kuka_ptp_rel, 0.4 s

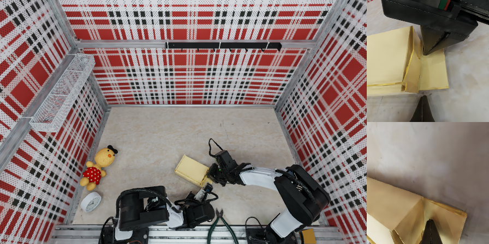R joints 36 96 41 -7 -12 68, 263 -71 16, 25 44 -86, -42 -75 -51, 0. L joints -79 109 35 27 -47 -21, 187 -22 15, 80 -31 -52, -49 -83 -26, 0. Camera -96 57 911, 62 1 -78, 1 -100 0

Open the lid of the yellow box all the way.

L: PTP_REL {A1 0.04, A2 0.06, A3 -0.21, A4 0.46, A5 -0.06, A6 0.15}
